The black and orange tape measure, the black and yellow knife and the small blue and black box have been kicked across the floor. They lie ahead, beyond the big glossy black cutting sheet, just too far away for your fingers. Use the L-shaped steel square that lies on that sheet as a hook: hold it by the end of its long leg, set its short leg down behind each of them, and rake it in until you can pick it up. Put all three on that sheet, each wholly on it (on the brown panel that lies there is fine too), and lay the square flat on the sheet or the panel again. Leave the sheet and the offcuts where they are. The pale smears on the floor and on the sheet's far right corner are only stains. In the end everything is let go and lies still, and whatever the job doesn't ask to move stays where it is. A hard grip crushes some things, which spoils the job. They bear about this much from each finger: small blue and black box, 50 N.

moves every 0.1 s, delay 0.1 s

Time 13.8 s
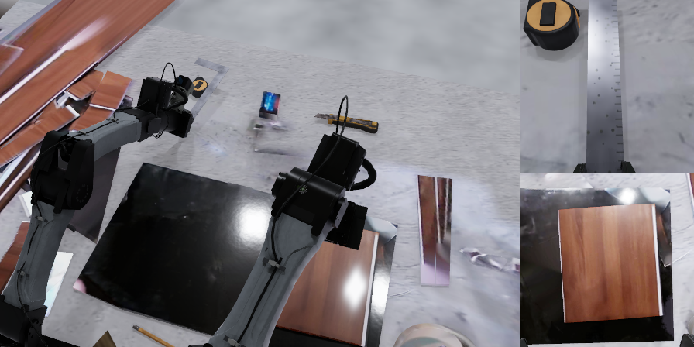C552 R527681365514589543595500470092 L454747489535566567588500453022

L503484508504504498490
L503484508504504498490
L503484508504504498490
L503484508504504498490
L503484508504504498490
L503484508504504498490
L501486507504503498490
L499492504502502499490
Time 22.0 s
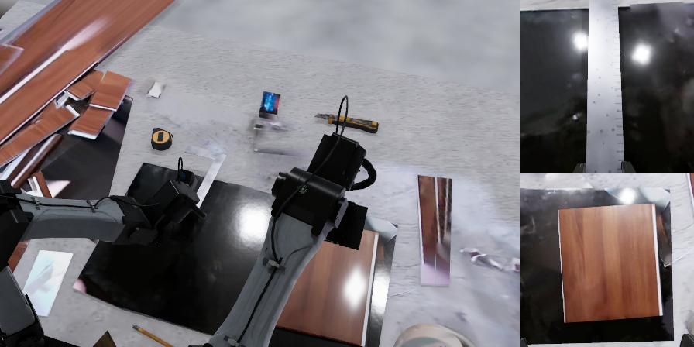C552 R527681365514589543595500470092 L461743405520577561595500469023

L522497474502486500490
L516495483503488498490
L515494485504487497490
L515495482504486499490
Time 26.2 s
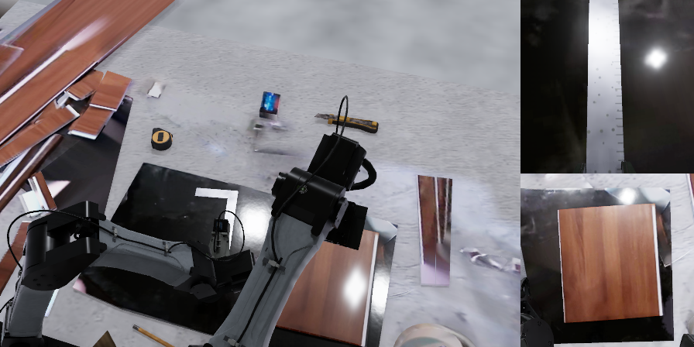C552 R527681365514589543595500470092 L480755383505577564600501491022

L499502499
L499502499
L499500500499500500540
L500499500500500500540
L500496500500500500540
L502492501500501500533
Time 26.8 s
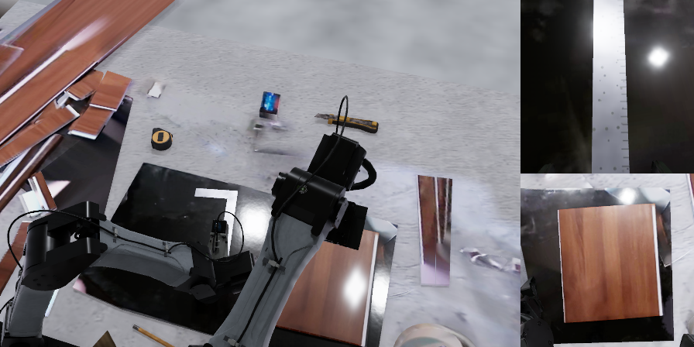C552 R527681365514589543595500470092 L479756383504577564600502492066

L502473504500501499526
L503454506500502498510
L501453519499501496500
L503454533500501492500
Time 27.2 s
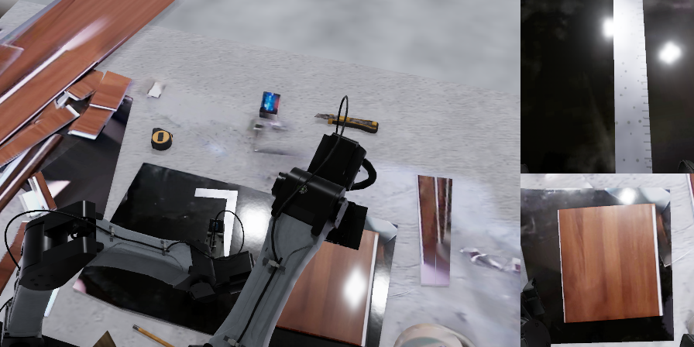C552 R527681365514589543595500470092 L475752383499578562599508492091

L498460543500500493500
L494468545500501494500
L494472544500502495500
L492474543500503496500
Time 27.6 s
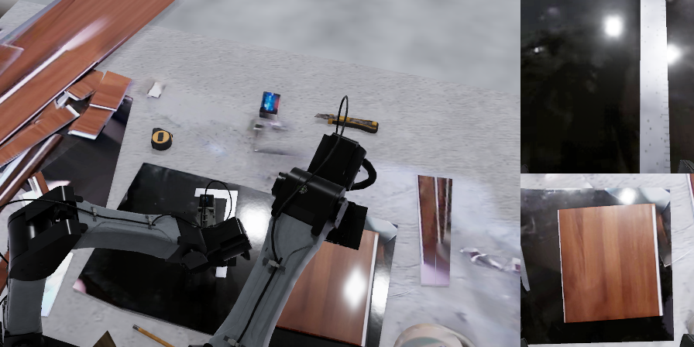C552 R527681365514589543595500470092 L471748396499580560600504497091

L496476530500504497500
L496476530501504496500
L496474535501504495500
L491473543501503495500
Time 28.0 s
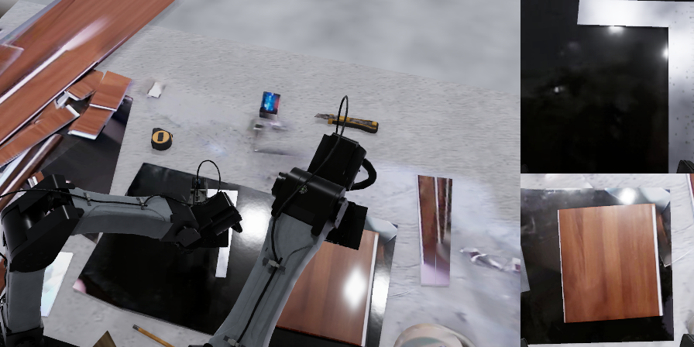C552 R527681365514589543595500470092 L466748405498582557600504498091

L495473533502503496500
L498471534503504496500
L499470539503503495500
L496470547503503494500
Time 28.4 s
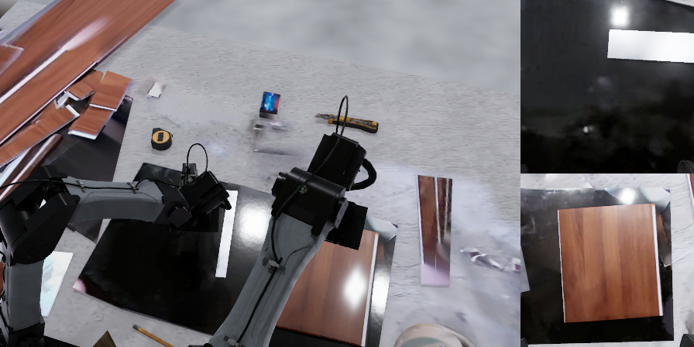C552 R527681365514589543595500470092 L460748414496584554600505499091

L498473538503502495500
L498478536502503497500
L496481539501504498500
L492483544501503498500
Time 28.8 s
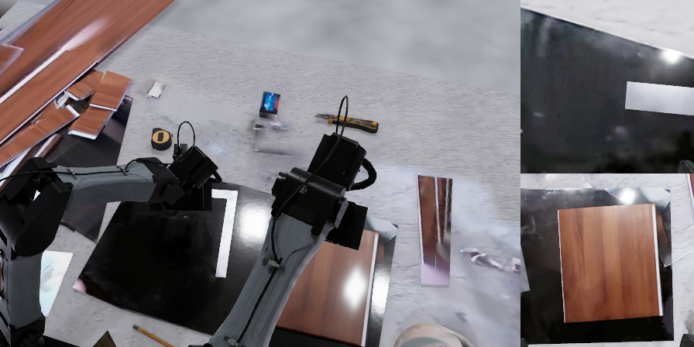C552 R527681365514589543595500470092 L457745425498584554600502501091

L493484535501503499500
L494484535501503499500
L494483539501503499500
L491482546501503498500
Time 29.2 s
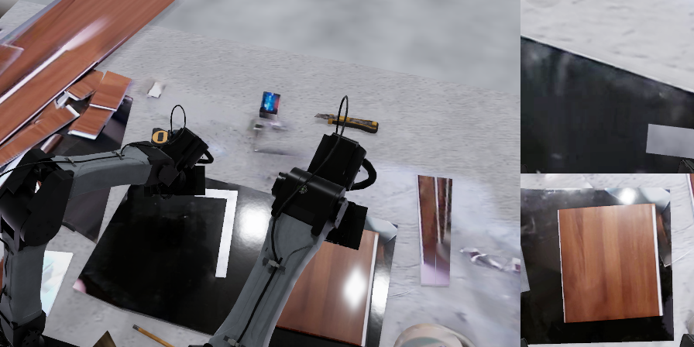C552 R527681365514589543595500470092 L452745435496586551600502503091

L492483536502503498500
L492483536502503498500
L492482539502503499500
L491482546501503498500
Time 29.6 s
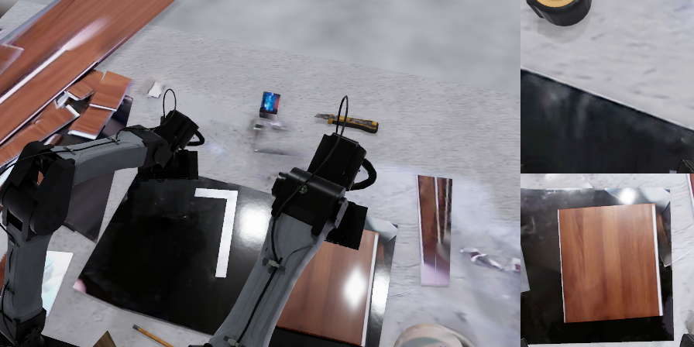C552 R527681365514589543595500470092 L448744445496587549600502505091

L491483537502503499500
L490483537503503498500
L491483538502503499500
L492483541502503499500
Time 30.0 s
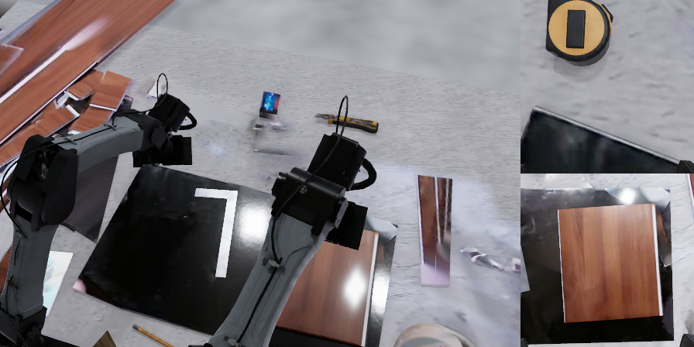C552 R527681365514589543595500470092 L443744455495588547600502507091

L490484538503503499500
L492487532503503498500
L495489527503504498500
L496490524504504499500
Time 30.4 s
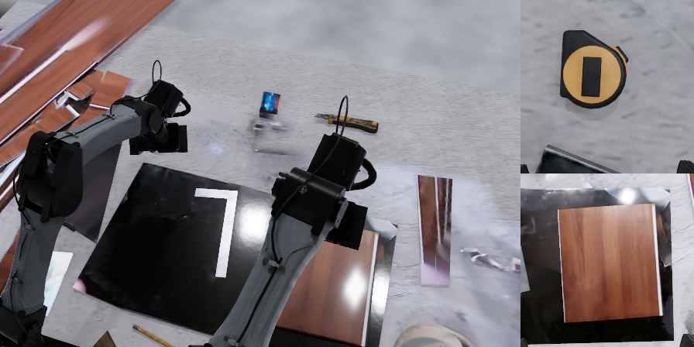C552 R527681365514589543595500470092 L439745463495589546600502508091

L496490521504504499500
L497489520504503499500
L498487520504503499500
L497487519504503499500
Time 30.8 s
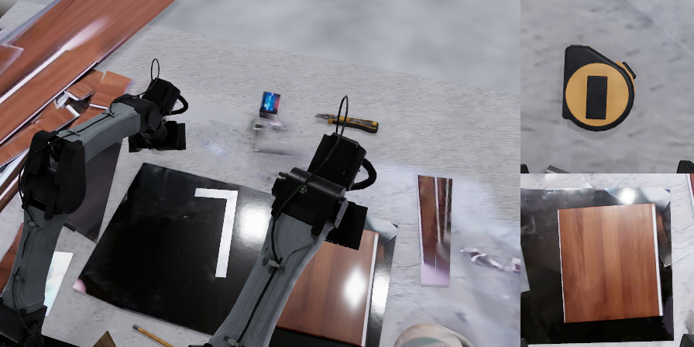C552 R527681365514589543595500470092 L438747466495589545600502507091

L497487518504503499500
L496488518504503499500
L497487517504503499500
L498485514504503499500
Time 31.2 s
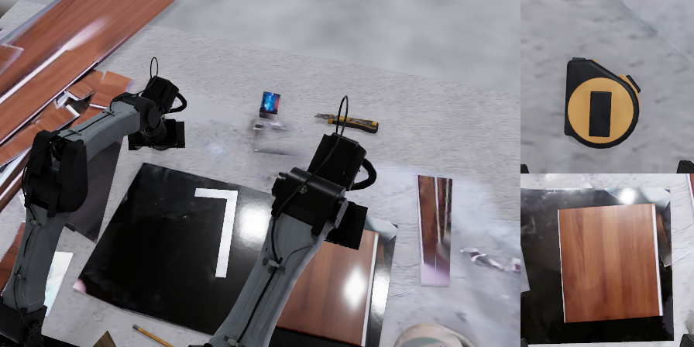C552 R527681365514589543595500470092 L437748469495589545600502507091

L500484512504503499500
L501483511504503499500
L500483511504503499500
L500484511504503499500
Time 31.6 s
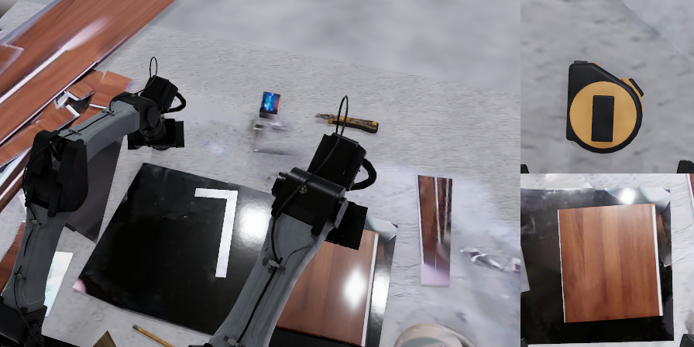C552 R527681365514589543595500470092 L437748469495589545600502507091

L500484511504502499500
L500484511504502499500
L500484512505502499500
L500484512505502499500
L500484511505502499500
L500484511504502499500
L500484511504502499500
L500484511505502499500
L500485511505503499500
L500485511504503499500
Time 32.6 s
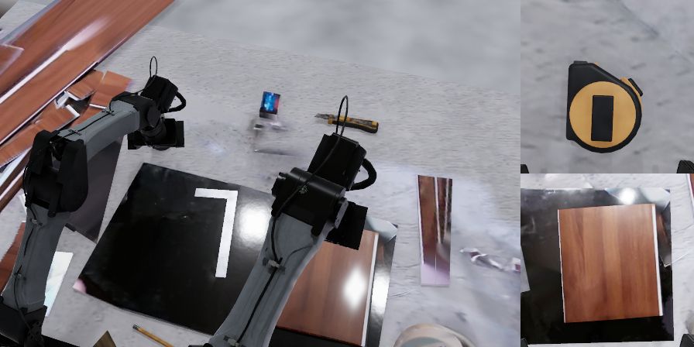C552 R527681365514589543595500470092 L437748469495589545600502507091

L500485510504502499500
L499485510504502499500
L499485510504502499500
L499485510504502499500
L499485510504502499500
L499485510504502499500
L500485510504502499500
L501488507503502500500
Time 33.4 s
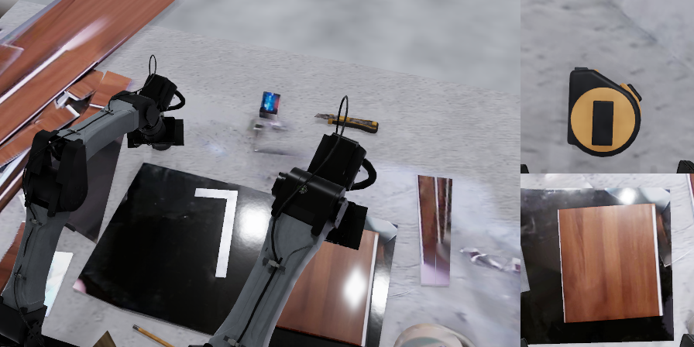C552 R527681365514589543595500470092 L437746471496588547600501506091

L501492504
L501495502
L501496501
L501497501
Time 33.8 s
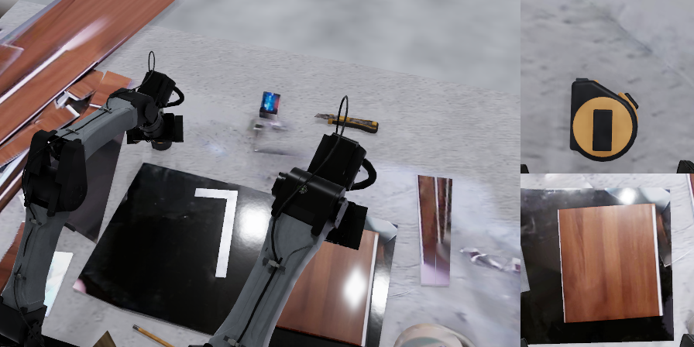C552 R527681365514589543595500470092 L437745471497588548600501505091

L501497501
L500505507
L500513512
L499514511
L498516510
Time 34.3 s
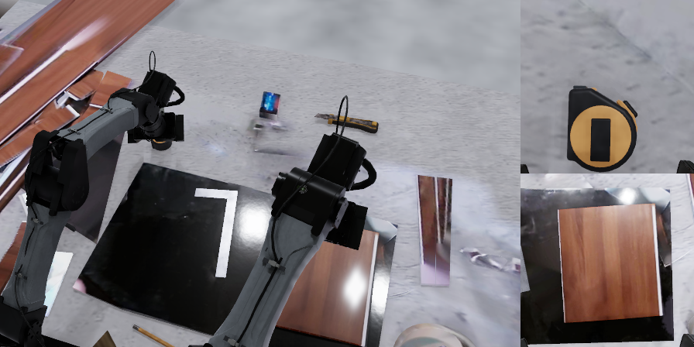C552 R527681365514589543595500470092 L437748473496588548600501505091

L500512510
L501509512
L501509510
L501507508
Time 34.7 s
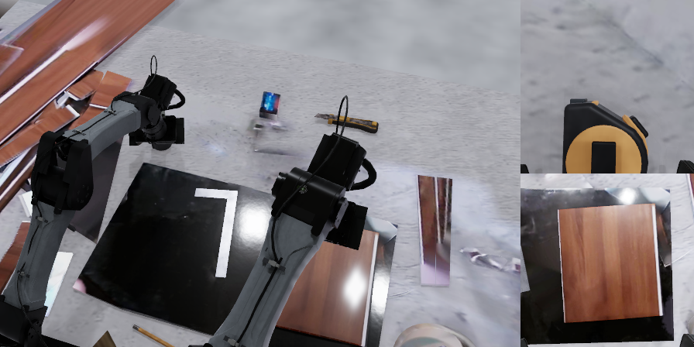C552 R527681365514589543595500470092 L436752476496588547600501505091

L500507506
L501506505
L501507504
L501509503
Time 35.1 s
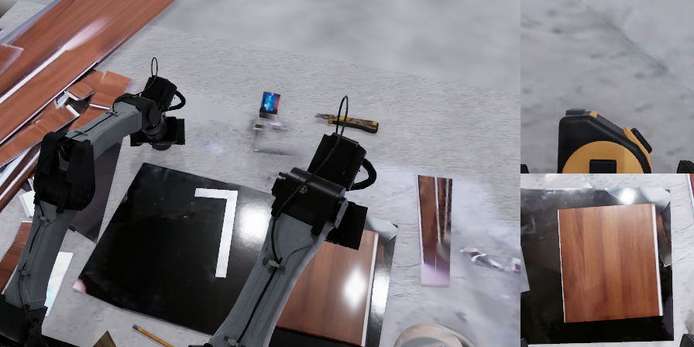C552 R527681365514589543595500470092 L436754477497588548600501505091

L500508501
L499507500
L499506500
L499506499
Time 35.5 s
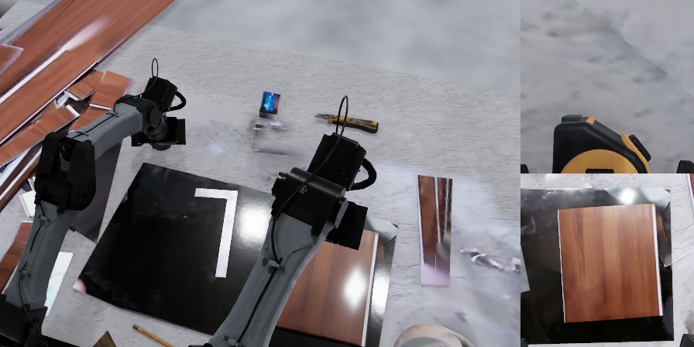C552 R527681365514589543595500470092 L437755478497587549600501505091

L499506499
L499506499
L499506499
L499506499
L499506499
L499506499
L499506499
L499506499
L499505498
L500504498
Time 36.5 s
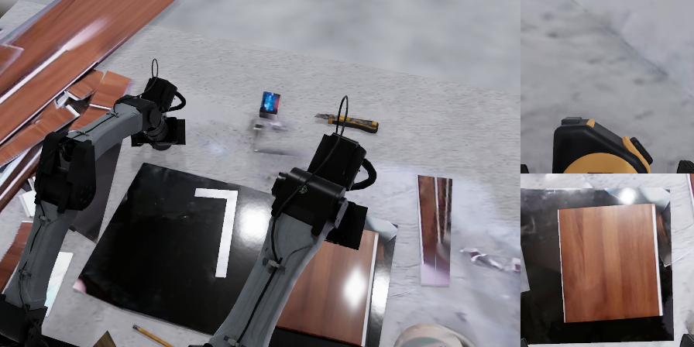C552 R527681365514589543595500470092 L436756478497587549600501505091

L500503498
L500503498
L500503498
L500503498
L500503498
L500503498
L500503498
L500503498
L500503498
L500503498
L500503498
L500503498499500500460
L500503498499500500460
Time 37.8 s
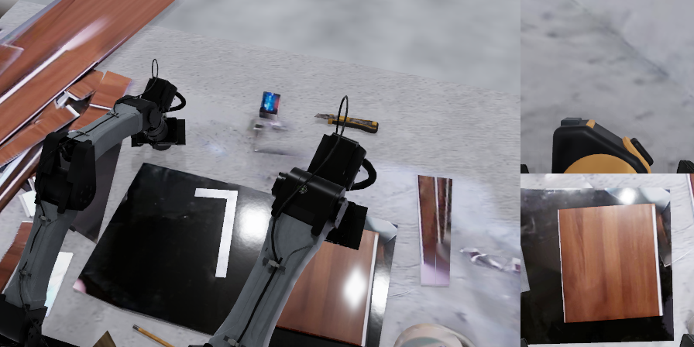C552 R527681365514589543595500470092 L437755478497587549600501505072

L500503498499500500460
L500503498499500500460
L500503498499500500460
L500502498500500500460
